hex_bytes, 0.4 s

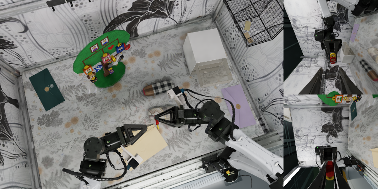R 63 799 148, -100 5 -2, 5 100 -3, 19. L 5 792 105, 93 1 37, 0 100 -2, 38. Camera 1112, 0 96 28, 100 0 0

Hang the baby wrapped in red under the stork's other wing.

8017FB80180F7FE7FFFFF80080080080080080096E
